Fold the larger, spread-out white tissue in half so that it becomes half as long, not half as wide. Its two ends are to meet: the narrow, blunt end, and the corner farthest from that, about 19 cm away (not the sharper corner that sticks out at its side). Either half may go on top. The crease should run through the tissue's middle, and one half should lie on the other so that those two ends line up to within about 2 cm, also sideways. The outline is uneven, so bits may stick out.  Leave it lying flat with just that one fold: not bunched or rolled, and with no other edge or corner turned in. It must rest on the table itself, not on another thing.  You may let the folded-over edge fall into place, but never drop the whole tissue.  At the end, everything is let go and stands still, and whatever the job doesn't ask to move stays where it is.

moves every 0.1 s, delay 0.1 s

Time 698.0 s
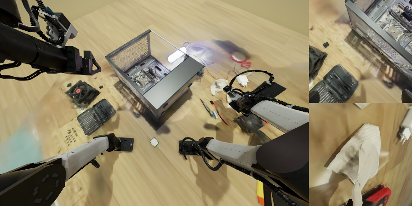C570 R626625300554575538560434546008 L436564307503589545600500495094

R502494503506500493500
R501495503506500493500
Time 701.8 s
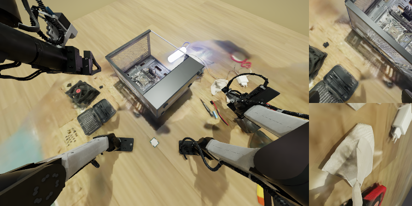C570 R626624300559569542555427541008 L436564307503589545600500495094

hold
R501500500500500499532
R501500500500500499532
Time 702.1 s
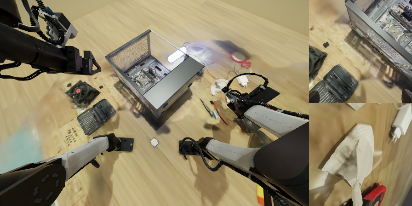C570 R626624300559569542555427541015 L436564307503589545600500495094

R500500500500500499519
hold
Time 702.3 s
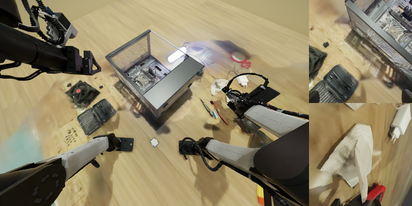C570 R626624300559568543555427541039 L436564307503589545600500495094

hold
R499502499
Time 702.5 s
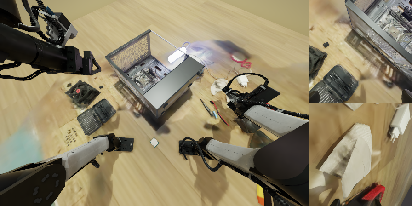C570 R626624300560568543554427541039 L436564307503589545600500495094

R496489497497499503500
R493477495495498506500
